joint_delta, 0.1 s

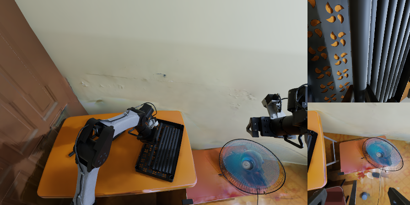R joints -12 77 100 -83 -5 -11, 283 -353 310, 49 -1 -87, 0 -100 1, 92. L joints -26 119 88 -49 27 -16, 348 57 42, -8 -45 -89, -20 -86 46, 16. Camera -85 34 819, 68 4 -73, 6 -100 0

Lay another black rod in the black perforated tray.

L497522487532527497484
